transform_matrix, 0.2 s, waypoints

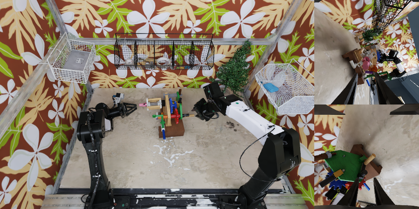R 402 -125 177, 43 33 -84, -60 -59 -54, 33. L 475 210 136, 30 -95 4, -35 -8 93, 35. Camera -125 85 874, 64 -1 -77, -1 -100 0
right matrix: 0.677 -0.601 0.425 0.402 -0.734 -0.594 0.330 -0.125 0.054 -0.535 -0.843 0.177; gripper: 0.033
left matrix: 0.886 -0.352 0.303 0.475 0.296 -0.075 -0.952 0.210 0.358 0.933 0.037 0.136; gripper: 0.035

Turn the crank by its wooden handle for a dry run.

right matrix: 0.700 0.130 0.702 0.372 -0.231 -0.889 0.395 -0.105 0.676 -0.439 -0.592 0.217; gripper: 0.034
left matrix: 0.886 -0.348 0.308 0.475 0.301 -0.074 -0.951 0.209 0.354 0.935 0.039 0.136
